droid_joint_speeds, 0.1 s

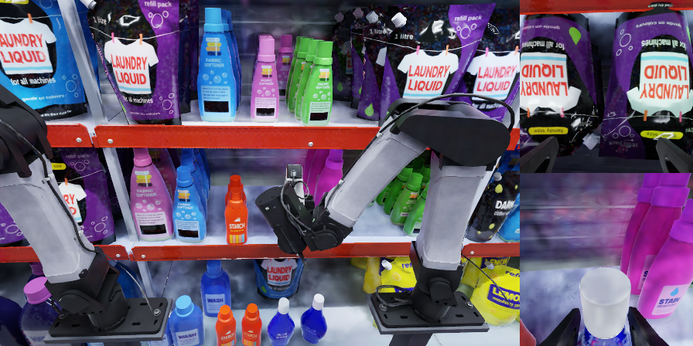R joints 74 98 34 33 79 31, 239 -61 132, 99 -12 -11, -12 -99 1, 48. L joints 95 94 82 -87 56 -78, 110 588 225, 83 -1 -56, 2 100 0, 92. Camera -326 40 519, 87 -3 -49, -3 -100 1

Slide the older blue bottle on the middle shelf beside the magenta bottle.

[-0.23, -0.27, -0.50, 0.68, 0.00, -0.46, 0.97, 0.00, 0.00, 0.00, 0.00, 0.00, 0.00, 0.00]
